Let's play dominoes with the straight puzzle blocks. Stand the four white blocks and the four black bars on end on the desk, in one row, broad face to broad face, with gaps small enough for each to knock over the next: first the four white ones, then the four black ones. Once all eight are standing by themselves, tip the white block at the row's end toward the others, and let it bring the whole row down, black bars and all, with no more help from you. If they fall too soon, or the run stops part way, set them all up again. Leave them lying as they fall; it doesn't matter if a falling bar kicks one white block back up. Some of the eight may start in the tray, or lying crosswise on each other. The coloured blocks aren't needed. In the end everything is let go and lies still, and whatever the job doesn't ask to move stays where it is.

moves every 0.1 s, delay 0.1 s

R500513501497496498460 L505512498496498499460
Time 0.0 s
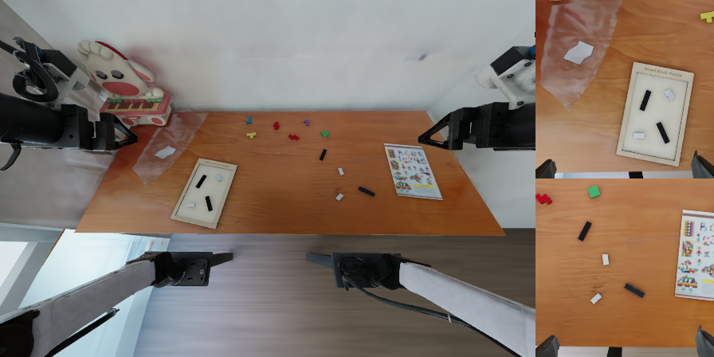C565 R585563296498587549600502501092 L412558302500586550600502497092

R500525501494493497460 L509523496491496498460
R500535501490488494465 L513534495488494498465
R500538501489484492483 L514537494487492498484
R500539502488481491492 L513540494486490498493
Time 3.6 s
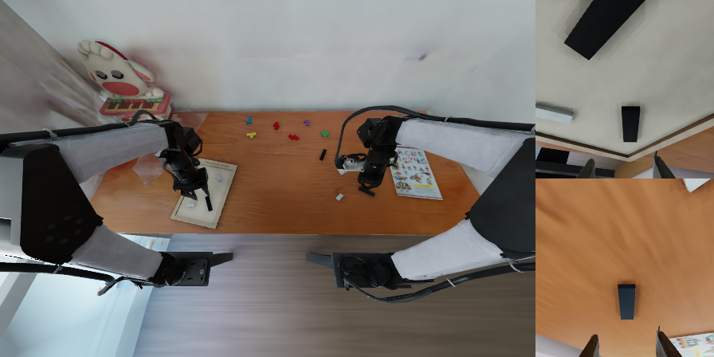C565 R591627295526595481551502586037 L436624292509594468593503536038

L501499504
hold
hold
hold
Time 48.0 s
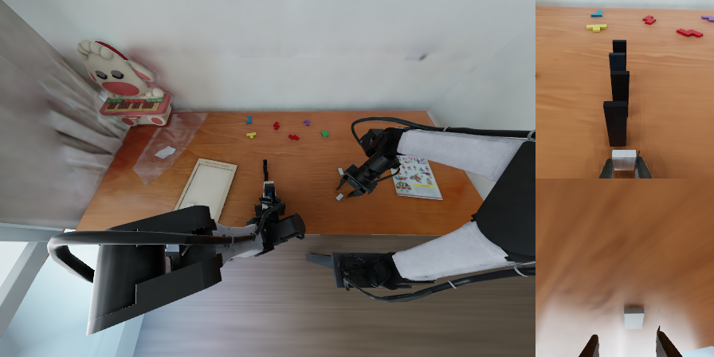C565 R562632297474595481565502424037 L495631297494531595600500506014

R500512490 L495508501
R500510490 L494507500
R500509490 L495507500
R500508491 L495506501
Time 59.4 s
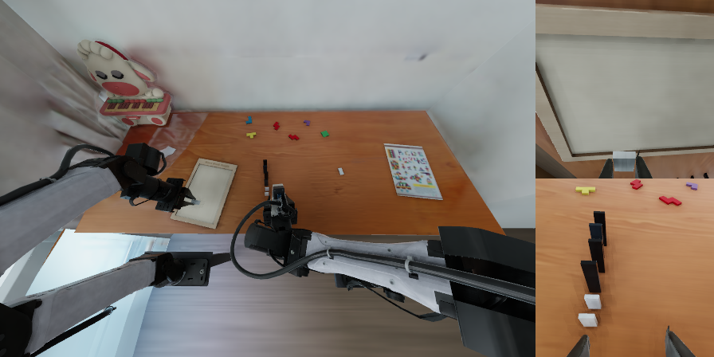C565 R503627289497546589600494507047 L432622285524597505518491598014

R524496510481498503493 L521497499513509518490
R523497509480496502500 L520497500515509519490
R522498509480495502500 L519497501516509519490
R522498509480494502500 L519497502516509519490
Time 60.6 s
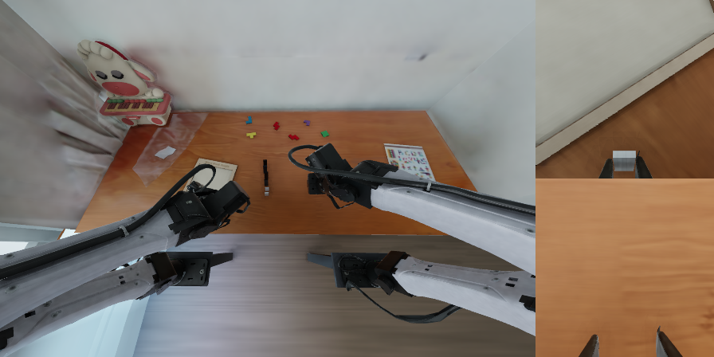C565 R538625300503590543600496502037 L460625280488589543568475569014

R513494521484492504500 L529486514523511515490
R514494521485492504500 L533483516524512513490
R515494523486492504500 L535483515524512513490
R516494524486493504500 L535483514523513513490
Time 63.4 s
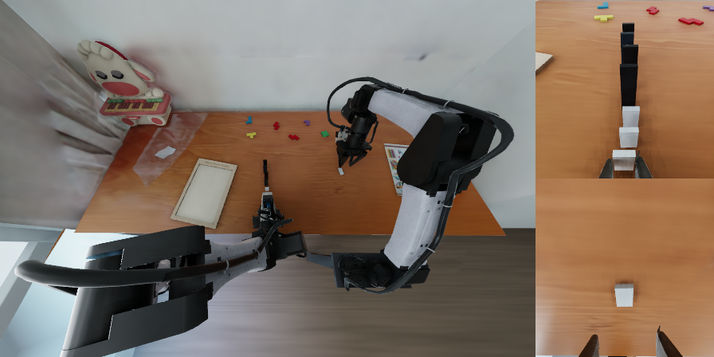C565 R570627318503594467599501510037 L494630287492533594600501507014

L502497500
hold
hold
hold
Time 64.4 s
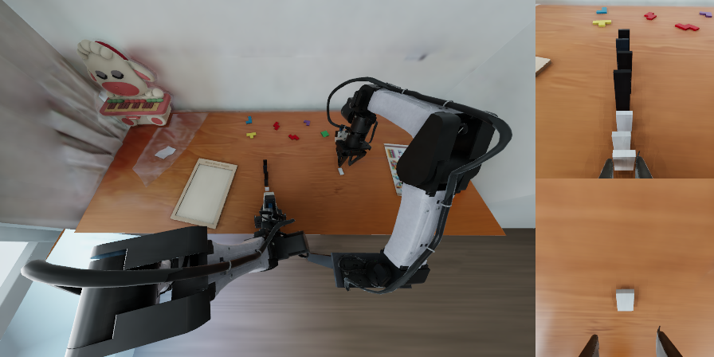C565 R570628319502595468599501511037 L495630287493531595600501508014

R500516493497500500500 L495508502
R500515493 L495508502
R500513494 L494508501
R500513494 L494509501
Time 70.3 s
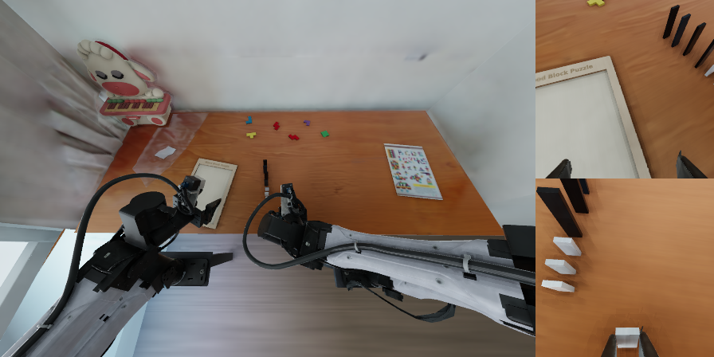C565 R507635280492570571599497514014 L446614288541557572586501450071

R476485509524507506490 L501470503506521497500
R473486508523506506490 L497472505506519498500
R480483507519505505490 L502472505508517498500
R482482507517505505490 L501472506510516498500
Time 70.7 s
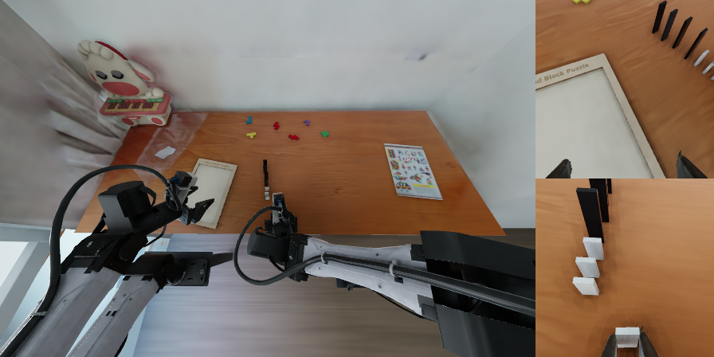C565 R501637281493557582599495512014 L442612289551559563579497439071

R484484507515504505490 L499473506509514499500
R483485507514504506490 L497474507508513500500
R486485506513503505490 L498475508509512500500
R487486504512502504490 L498476509509511500500
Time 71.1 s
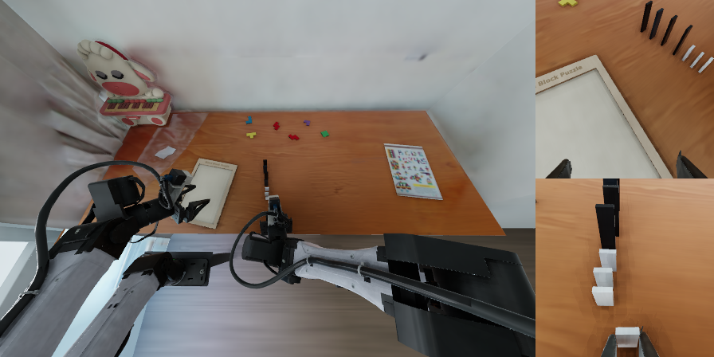C565 R497638283493547588600497509014 L439611290558559557573495432071

R487487504511502503490 L497477508509511501500
R488488503511502502490 L496477509508511501500
R488488503511502502490 L496478510509510501500
R490488502508501501490 L498479510510508501500
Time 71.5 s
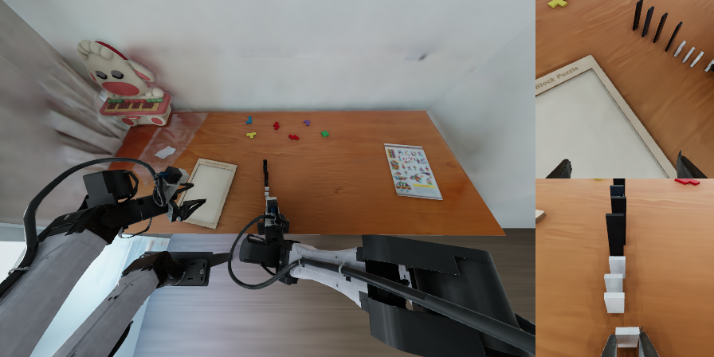C565 R495638284493540592600498508014 L437610290562559551567493426071

R492488502506501501490 L500481508510505501500
R492488502504501502490 L501481507509503501500
R492488502504501502490 L501482507507502501500
R492488502504501502490 L500482507507502500500
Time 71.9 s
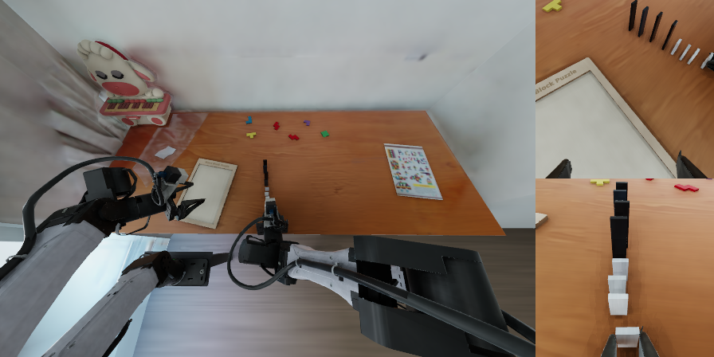C565 R495638284493537593600497508014 L437609291564559549564494423071

R493488501504501502490 L500482507507501500500
R494489501504501502490 L501485506506501500500
R497492501503501502490 L501491503503501500500
R498494501 L501496502
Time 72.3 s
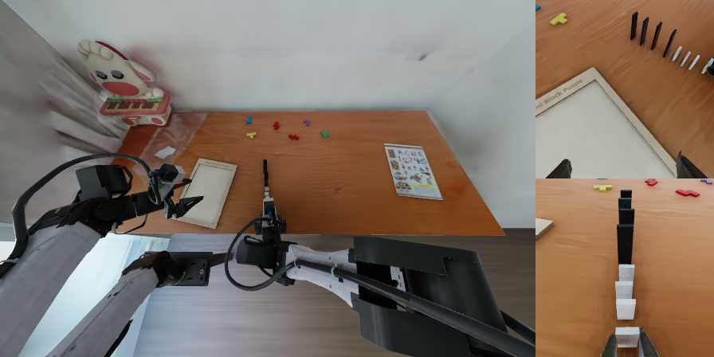C565 R493636284493535593600498508014 L437606292565556552563499422071

R499496500
R499497500
hold
hold
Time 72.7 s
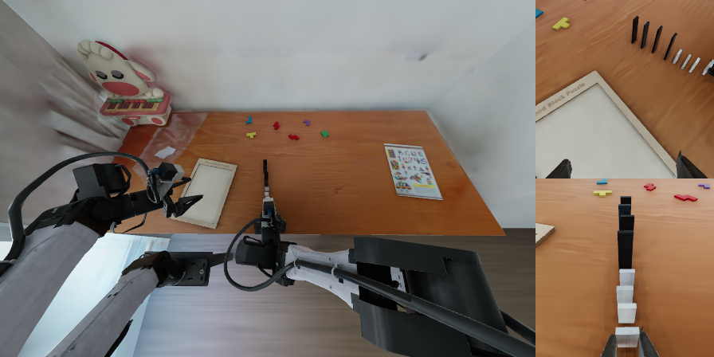C565 R493635285494534594600498507014 L437605292565556552563499422071

hold
R499502501
R499505503
R500506503
R503510503
R505512503499501497490
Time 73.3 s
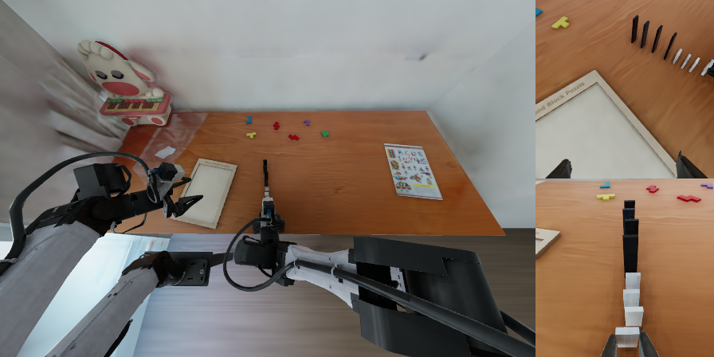C565 R491634285492533594600502508014 L437605292565556552563499422071

R505513503499501496490
R505513503499501497490
R504510503
R504507503
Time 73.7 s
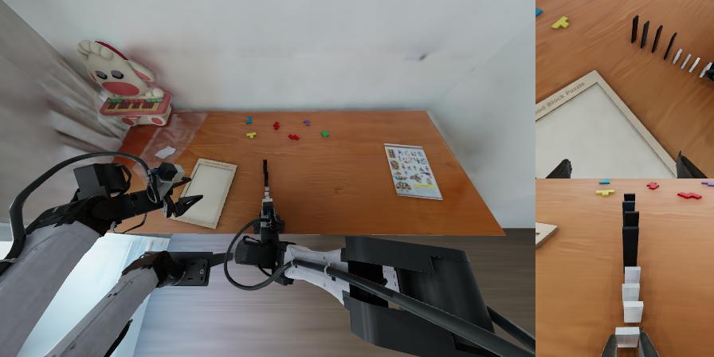C565 R491636285493533594600500508014 L437605292565556552563499422071

R504506503
R504506503
R504506503
R503505502
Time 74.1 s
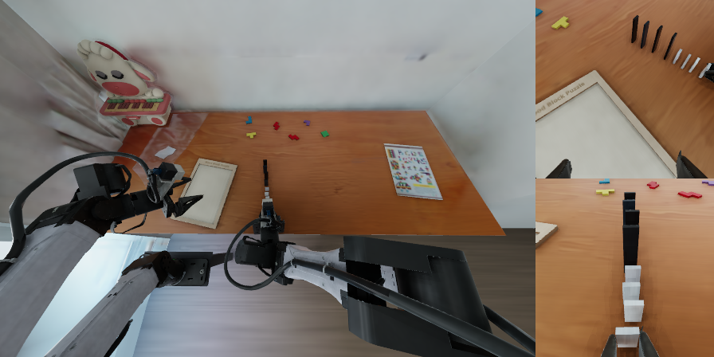C565 R491637285493533594600500508014 L437605292565556552563499422071

R503504502
R502503502
R502502501
R501502501
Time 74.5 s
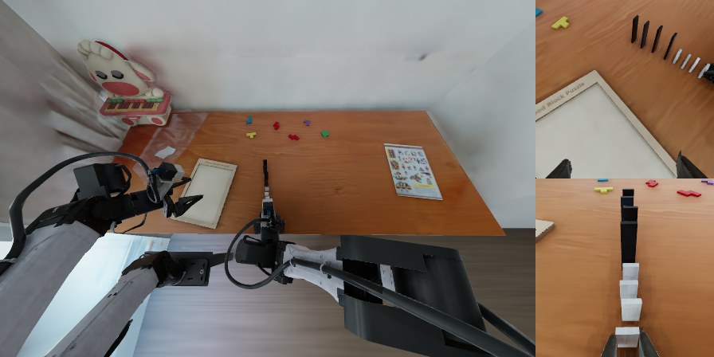C565 R492638285493533594600499507014 L437605292565556552563499422071

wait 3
R500501499499499500537
R500501499499499500537
R501501499500499499524
hold
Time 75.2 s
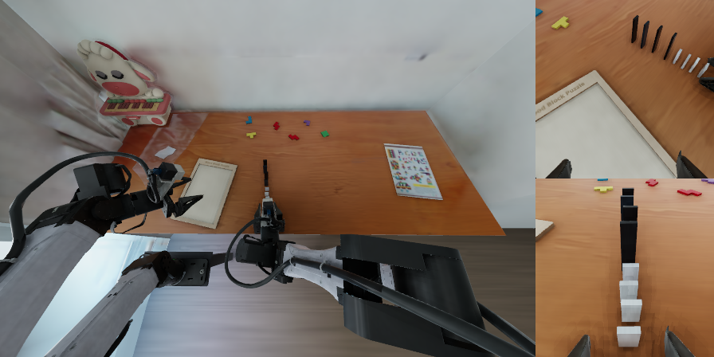C565 R492638285493534594600500507049 L437605292565556552563499422071

R502501499
R503501499
R503501499
R500500496499499500500
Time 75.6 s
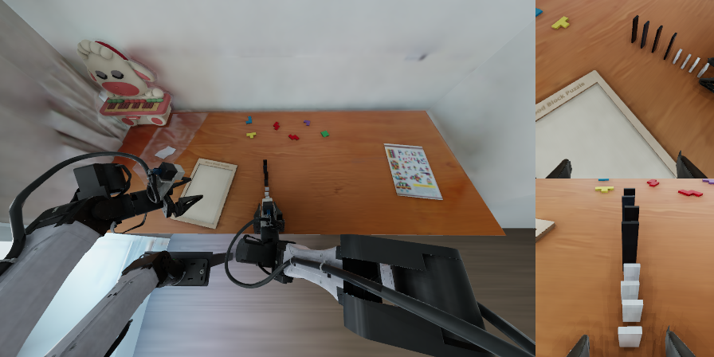C565 R492638285493534594600499508050 L437605292565556552563499422071

R496499493
R494498491498497500500
R491496490498497502500
R488494488498496503500
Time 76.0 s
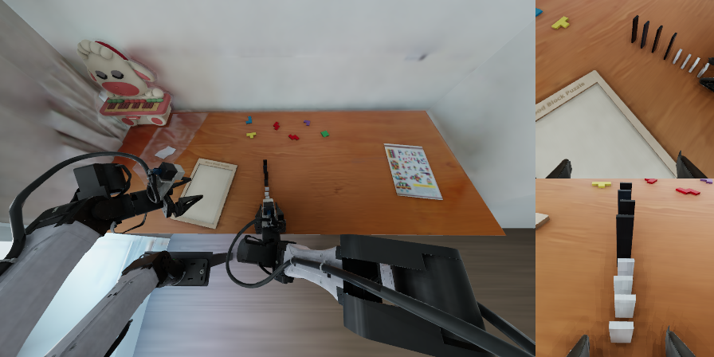C565 R493639285494535593600495508050 L437605292565556552563499422071

R487493489499496504500
R486491489499497505500
R486490489498497505500
R486489490499497506500
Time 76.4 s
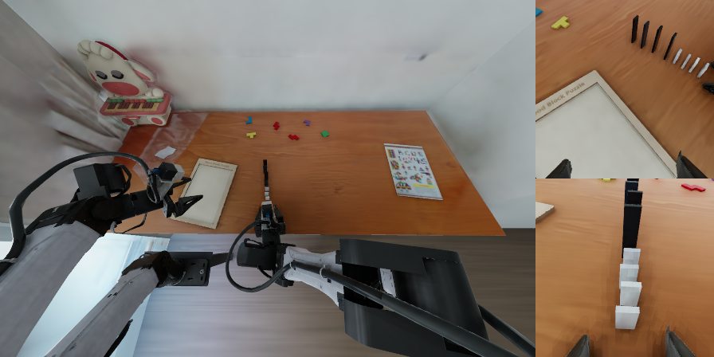C565 R493640283492536593599493511050 L437605292565556552563499422071

R485489492499497506486
R486489493499497506486
R487489494499498506493
R488489495499498506500
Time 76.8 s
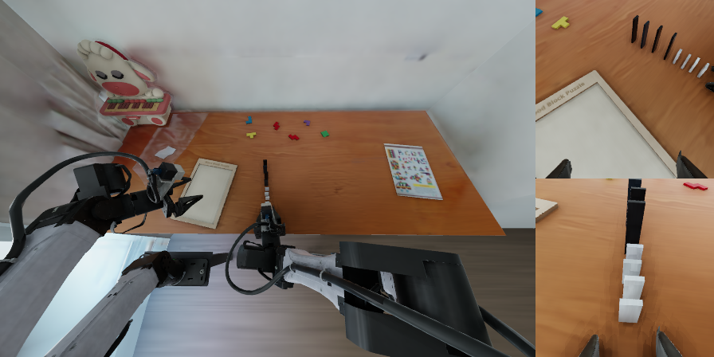C565 R493640281492537593599494512037 L437605292565556552563499422071

R488488495499498506500
R489489496499499506500
R491490498500500505472
R495494500501500503472
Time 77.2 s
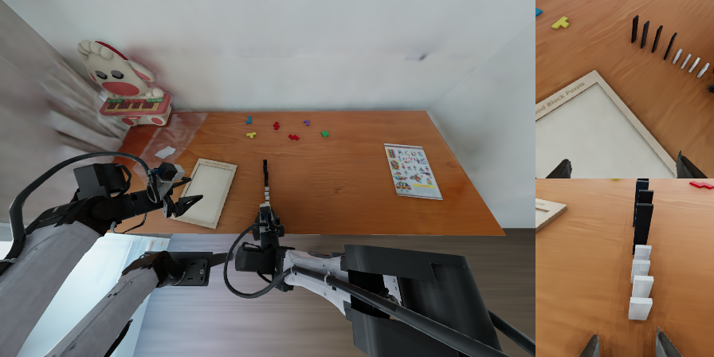C565 R490639280489538592599497513029 L437605292565556552563499422071

R499497500501500501488
hold
hold
hold
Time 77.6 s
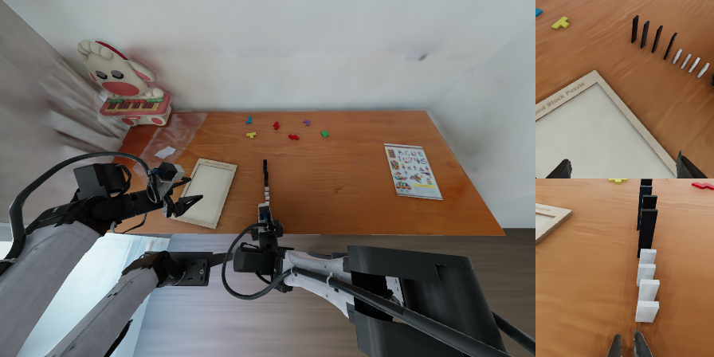C565 R489638280488537592599499513007 L437605292565556552563499422071

hold
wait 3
R503500503500502499500
R505499506500503499500
R506498509500504500500
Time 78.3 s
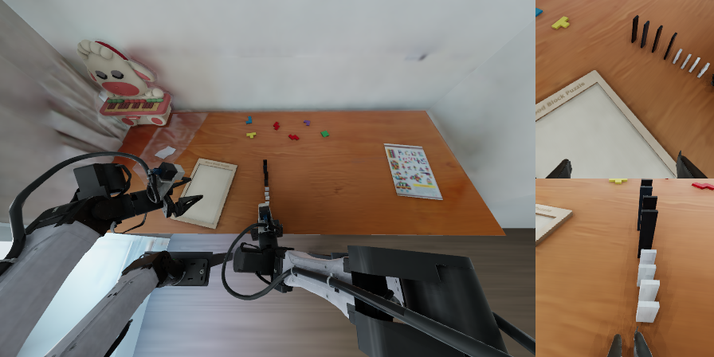C565 R489638280488537592599498514007 L437605292565556552563499422071

R506497512501505501500
R507497513501506501500
R508498515500506501500
R506498513500505501500
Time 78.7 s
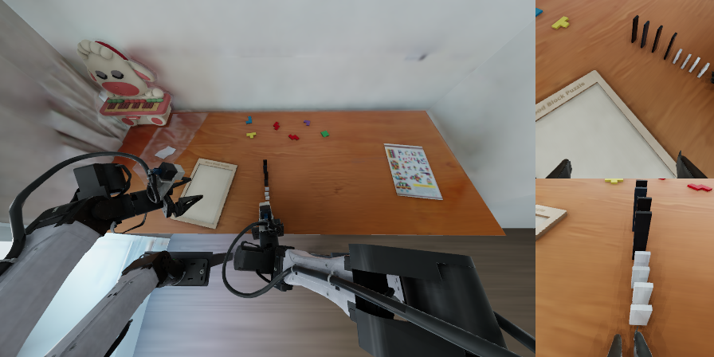C565 R491638281490537592599497512007 L437605292565556552563499422071

R505498512500505502500
R505498512500505502500
R505498512500505502500
R505498513500505501500
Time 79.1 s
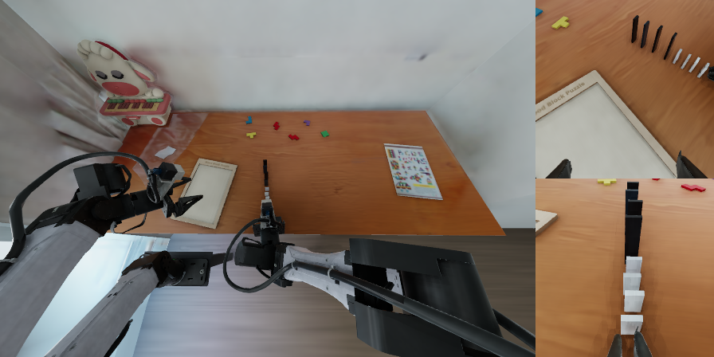C565 R492638283493537592600497509007 L437605292565556552563499422071

R505498513500505501500
R505498512500504501500
R504498510500504501500
R503498507500503501500
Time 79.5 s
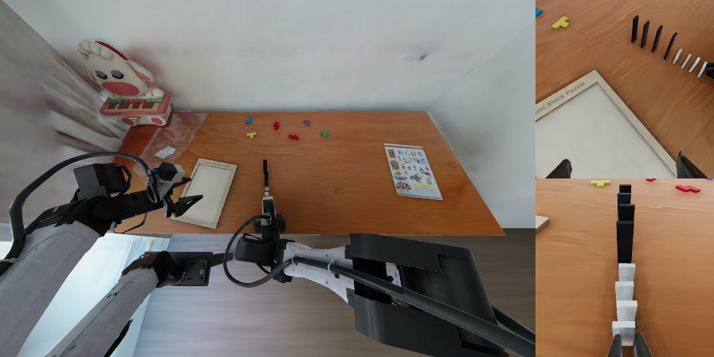C565 R493637285495537593600497507007 L437605292565556552563499422071

R502499506
R502498506
R502499506
R501499505
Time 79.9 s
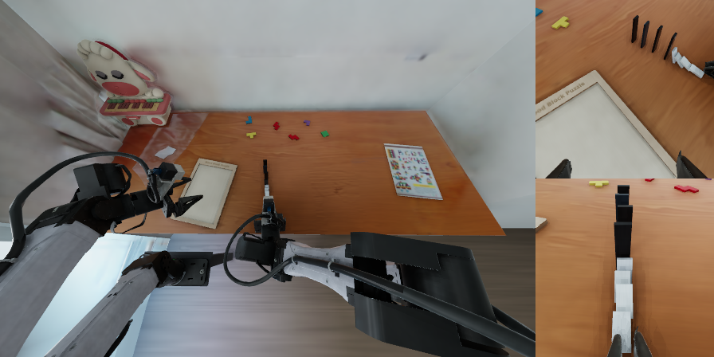C565 R493637286496537593600498506007 L437605292565556552563499422071

R500499504
hold
hold
hold
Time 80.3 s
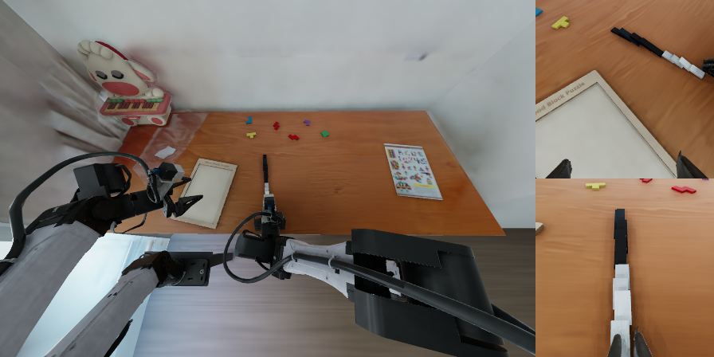C565 R493637287497537593600499504007 L437605292565556552563499422071

hold
R501494495498499500500
R501488490496499500500
R499475482495499502500
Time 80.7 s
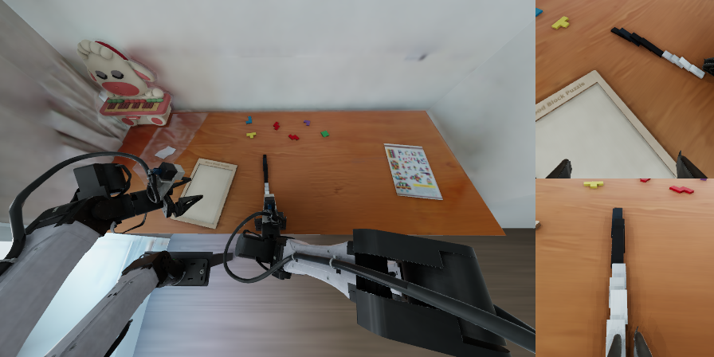C565 R495636287498538592600495504007 L437605292565556552563499422071

R494466476494498505500
R490462470493497507540
R490461469493498508540
R491463470492498508540
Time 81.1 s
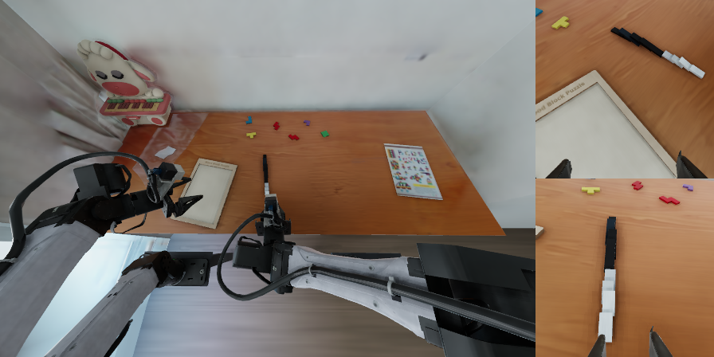C565 R497624281500543590599491504037 L437605292565556552563499422071

R491465470492498509534
R492471473492498508522
R492477476491499507506
R493490483493499505500
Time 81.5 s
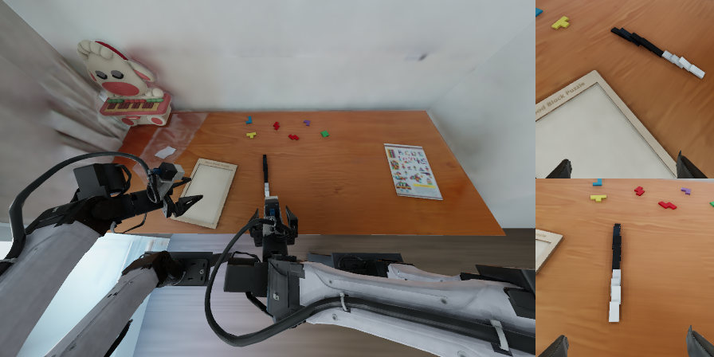C565 R496611273497548588600495506079 L437605292565556552563499422071

R493499488495499504500
R496504490496498502500
R496504491497498501500
R496504492497498500500
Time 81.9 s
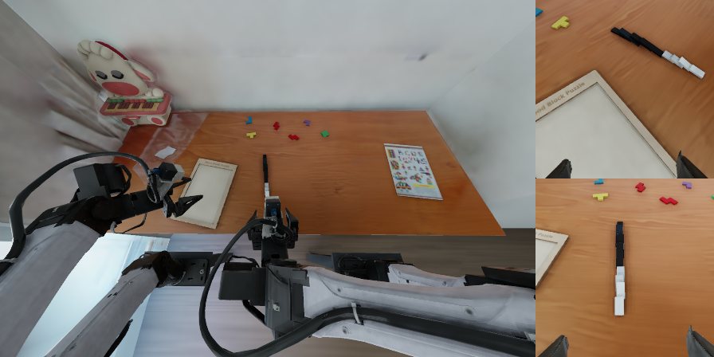C565 R495608272496551586600499505079 L437605292565556552563499422071

R497504492498498500500
R497503494
R498502496
R499502499
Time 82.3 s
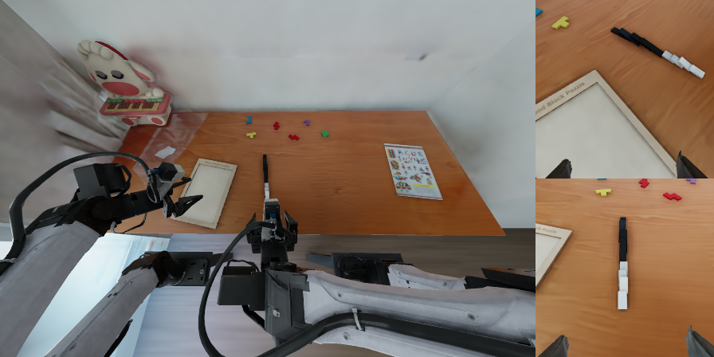C565 R494609270495552585600500506079 L437605292565556552563499422071

hold
hold
hold
hold
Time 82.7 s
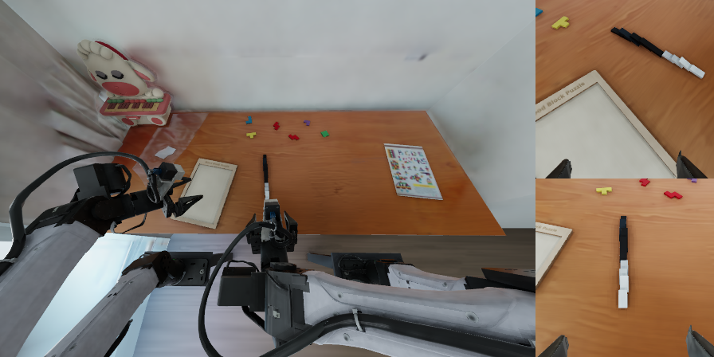C565 R494609269495552585600500506079 L437605292565556552563499422071

hold
hold
hold
hold
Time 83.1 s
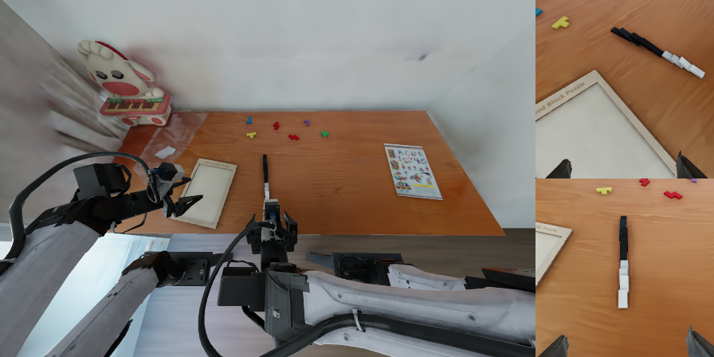C565 R494609269495552585600500506079 L437605292565556552563499422071

hold
hold
hold
hold
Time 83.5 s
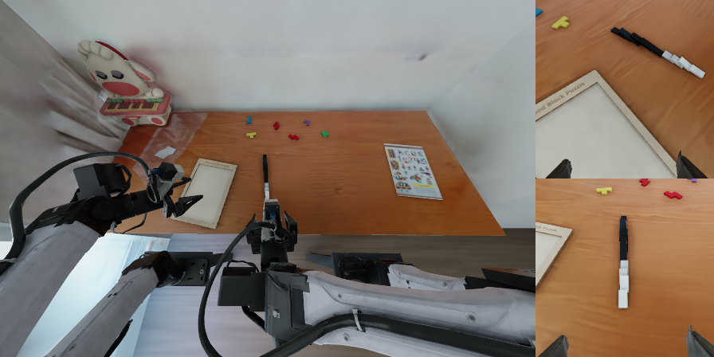C565 R494609269495552585600500506079 L437605292565556552563499422071

done
